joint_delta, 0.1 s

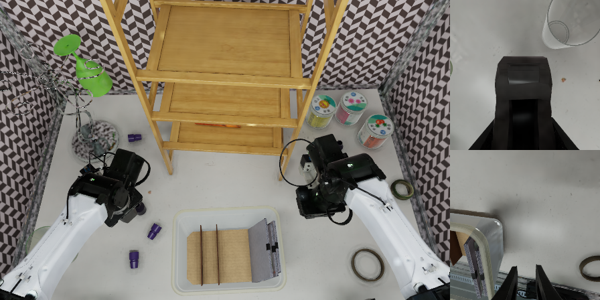R joints 16 87 76 -75 -9 9, 256 -202 157, 1 16 -99, 12 -98 -16, 21. L joints -18 85 66 -62 -18 -62, 289 268 127, 23 24 -94, 72 -70 -1, 52. Camera 15 -3 941, 47 0 -88, -2 -100 -1

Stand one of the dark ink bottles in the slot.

R441515506524500416503 L428463509453493468496
